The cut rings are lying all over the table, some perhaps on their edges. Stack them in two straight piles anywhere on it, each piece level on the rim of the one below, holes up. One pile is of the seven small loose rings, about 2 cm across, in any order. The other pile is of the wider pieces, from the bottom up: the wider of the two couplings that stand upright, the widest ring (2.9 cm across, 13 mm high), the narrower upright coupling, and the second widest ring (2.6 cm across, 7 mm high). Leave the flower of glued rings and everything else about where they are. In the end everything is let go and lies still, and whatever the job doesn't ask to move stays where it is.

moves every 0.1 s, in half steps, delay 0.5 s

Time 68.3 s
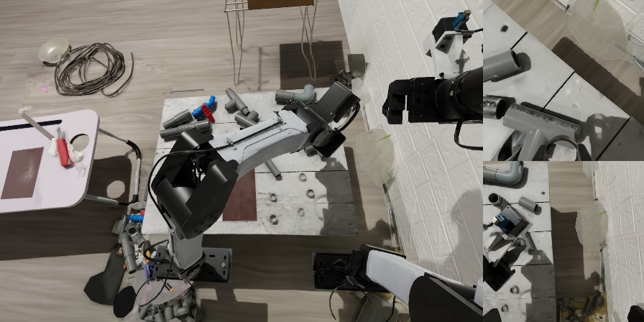C565 R567600317501589545600501494094 L542652333539586533565500424024

L439486557493480506500
L447494542491484507500
L453502532491486507500
L459506524491490507500
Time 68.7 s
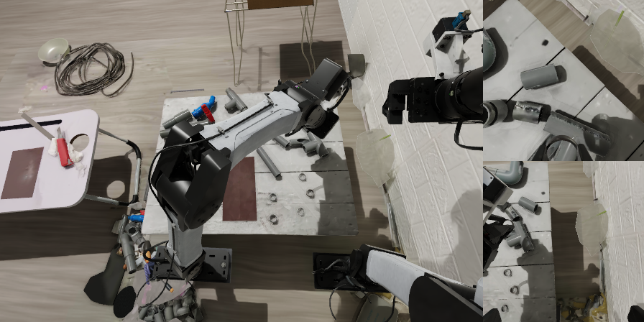C565 R567600317501589545600501494094 L537647343536586536571500430024

L462508521493490504500
L468506517493492504500
L470510513495492504500
L474512511495494504500
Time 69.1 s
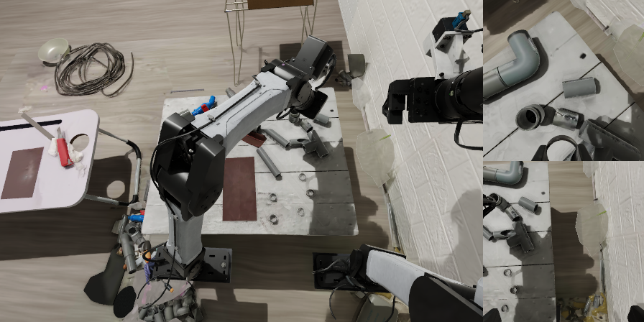C565 R567600317501589545600501494094 L531643354533586540578500437024

L476516509495494504500
L476518511495494504500
L479516508495496504500
L483514507
